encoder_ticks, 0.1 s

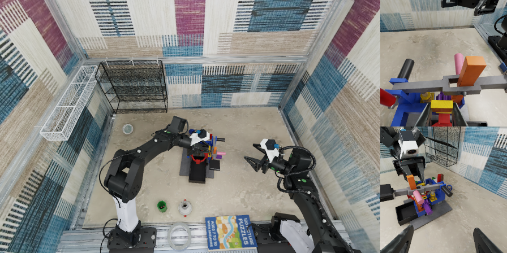R joints -11 50 27 2 -57 -19, 280 -214 223, 66 73 -21, 74 -67 -1, 73. L joints -28 109 79 -21 58 48, 334 -32 172, -10 -90 -41, -99 12 -1, 23. Camera -112 48 915, 62 0 -79, -3 -100 -2
1923,2617,2355,2070,1397,1836,73,1733,3286,2942,1811,2710,2595,23

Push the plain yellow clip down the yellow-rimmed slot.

1923,2617,2355,2070,1397,1836,73,1727,3294,2939,1817,2711,2590,0
